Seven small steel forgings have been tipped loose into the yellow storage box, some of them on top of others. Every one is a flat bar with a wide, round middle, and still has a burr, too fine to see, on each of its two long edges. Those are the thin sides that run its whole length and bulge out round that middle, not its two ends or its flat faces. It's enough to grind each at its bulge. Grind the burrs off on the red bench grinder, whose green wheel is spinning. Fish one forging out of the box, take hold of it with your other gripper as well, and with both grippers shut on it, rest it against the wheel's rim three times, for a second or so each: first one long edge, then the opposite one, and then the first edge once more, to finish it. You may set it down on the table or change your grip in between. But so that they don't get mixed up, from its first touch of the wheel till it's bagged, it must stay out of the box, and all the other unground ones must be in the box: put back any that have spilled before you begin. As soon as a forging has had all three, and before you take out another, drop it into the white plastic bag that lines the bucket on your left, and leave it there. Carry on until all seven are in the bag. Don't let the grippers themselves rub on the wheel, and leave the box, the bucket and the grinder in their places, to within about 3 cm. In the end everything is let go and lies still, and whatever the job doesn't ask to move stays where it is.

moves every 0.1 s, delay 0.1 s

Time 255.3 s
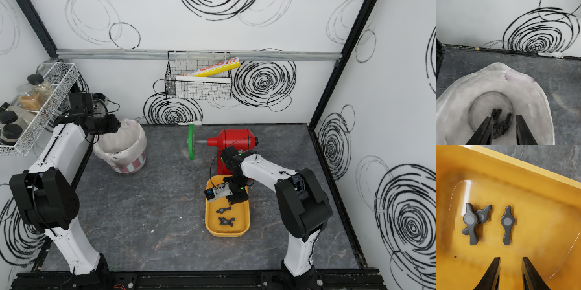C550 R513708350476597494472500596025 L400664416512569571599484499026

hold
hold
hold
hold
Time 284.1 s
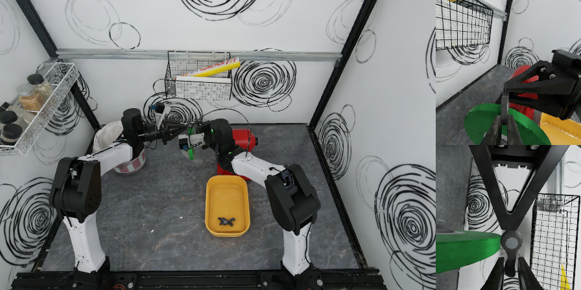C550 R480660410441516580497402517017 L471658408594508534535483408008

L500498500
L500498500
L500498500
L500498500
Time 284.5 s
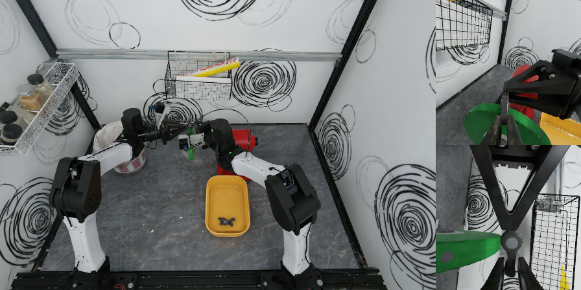C550 R480660410441516580497402517017 L471658408594508534534483408008

hold
L500498500
L500498500
hold
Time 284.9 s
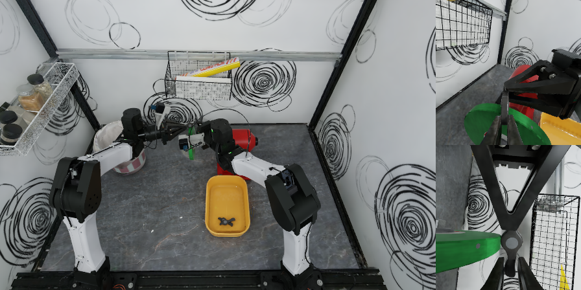C550 R480660410441516579497401517017 L471658408594508533534483408008

R500497499 L500494499
R500493498498501499490 L500489498
R501486486493501499490 L501482486494501500493
R502480475488501499490 L501475475489501499493
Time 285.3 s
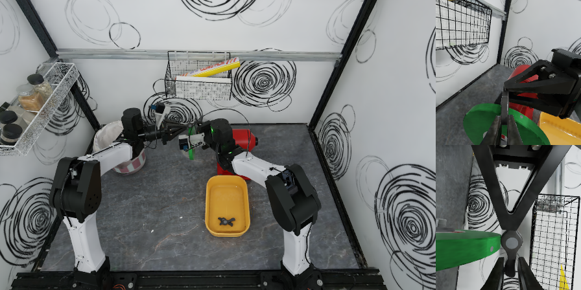C550 R480660409442517579496402518017 L471658408594508532533482408008

R501484462483501500490 L500479463485499499493
R499491455481501501490 L498485456483498499492
R498500458481500501490 L498495458483498500493
R500515461480501501490 L498509463481498500492
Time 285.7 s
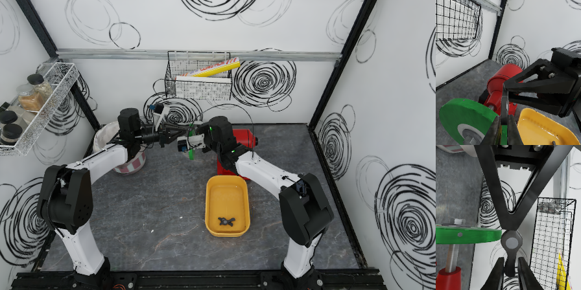C550 R480656398442529576494405531017 L472654398595512529532468411008

R501526462478501501490 L499520465480498500492
R500529464479502501490 L499524466480497500492
R500531468479501501490 L498526470481497500492
R500533471480502502490 L499528474482497500492
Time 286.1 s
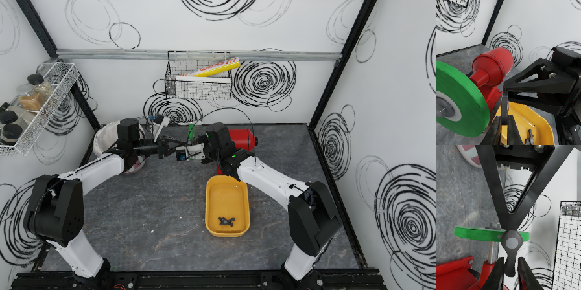C550 R481663387443544569493414550017 L472661386595518526531451419008

R501532475481502502490 L499528478483497500493
R500536481480502502490 L499532484483497500493
R500537487480502502490 L498533490483497500493
R498537491481502502490 L498533494484497500493
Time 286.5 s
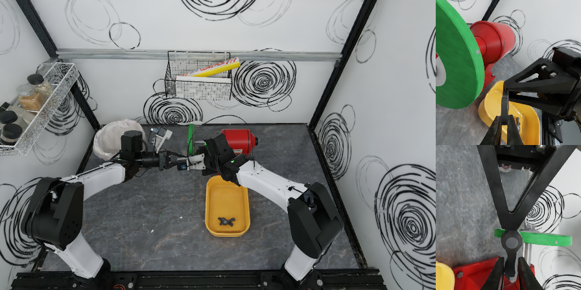C550 R481674379443557559493425565017 L472672379595523521531436430008

R497539500481503502490 L498536503484497500493
R497537507482503502490 L498534509486497500493
R497530511485503502490 L497528513488497500493
R496520512488503502490 L496518514492496500493
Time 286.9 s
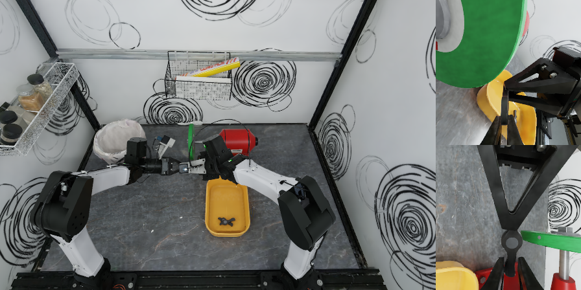C550 R481686377443567548493438578017 L473684378595527516532424443008

R497508511493503502490 L497506513496497500493
R496502513495503503490 L496500515498497500493
R496499515496503503490 L496498517499497500493
R495499516496503503490 L495498517499497500493
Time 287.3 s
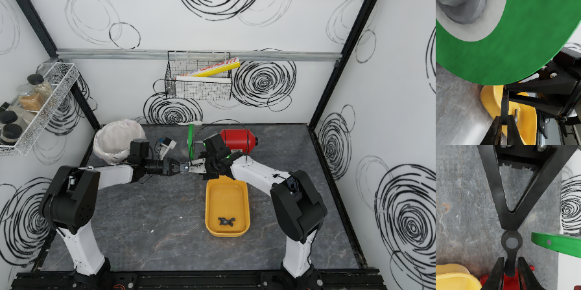C550 R481690379444570543492443582017 L473688380595528515532420449008

R494500515496503503490 L494498517499497500493
R494499513496503503490 L494498515500497500493
R494498513497503503490 L494496514501497500493
R494496512498503503490 L495495514501497500493
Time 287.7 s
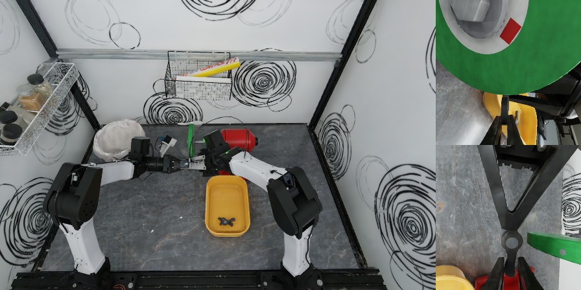C550 R481691382444572542492446584017 L472689383595528514532419451008

R495496511498503503490 L495495512502497500493
R496496509498503503490 L496495511502497500493
R495497508498503503490 L495496509502497501493
R496497507498503503490 L496496509502497501493
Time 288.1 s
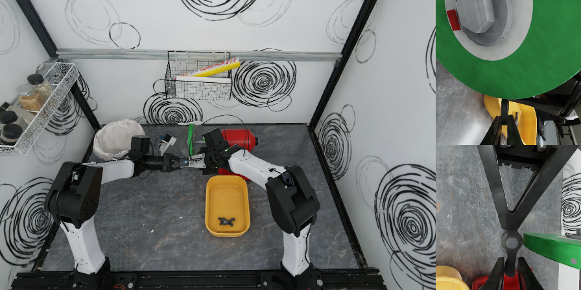C550 R481691384444572541492446584017 L472689384595528514531419451008

R496497507498503503490 L496496509502497501493
R496498507498503503490 L496497508502497501493
R496499506499503503490 L496497507502497501493
R498498504499504503490 L498498506502498500493
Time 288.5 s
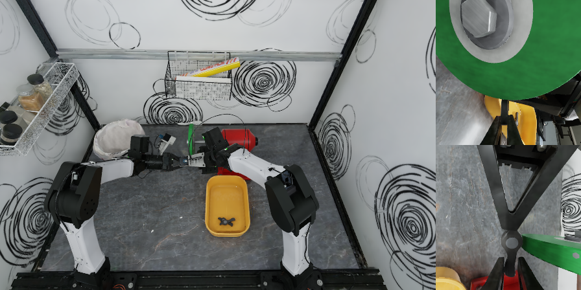C550 R480690384444572541492446584017 L472688385595529515532418452008

R499498504499504503490 L499497505
R499498503499504503490 L499497505
R499498503499503502490 L499497505
R499498503500503502490 L500497504
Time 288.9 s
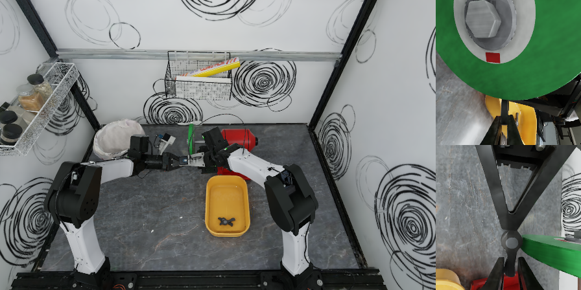C550 R480690385443572541493447584017 L471688385595529515532418452008

R500498502 L500497503
R500498502 L500497502
R500497502 L500496502503500500493
R500497502 L500497502503500500493
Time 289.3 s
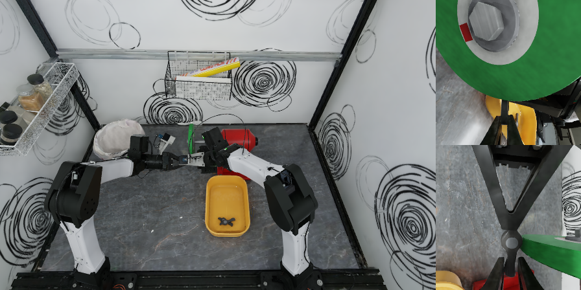C550 R480691385443572541495448585017 L471688386595529515533418453008

R500497502 L500497502503500500493
R500497502 L500497502503500500493
R500498502 L500497502503500500493
R500497502 L500497502503500500493
R500497502 L500497502503500500493
R500498502 L500497502503500500493
R500498502 L500497502503500500493
R500497502 L500497502
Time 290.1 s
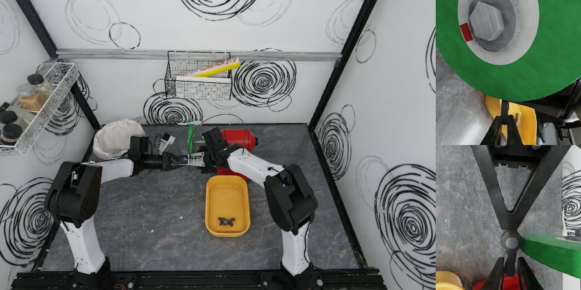C550 R480691385443572541496448585017 L471688386594529516533418453008

R500497501 L500496501
R500497501 L500496501
R500497502 L500497501
R500497501 L500496501
R500497501 L500496501
R500499497 L500498497
R500500494 L500500492
R500502488501499500517 L500502486
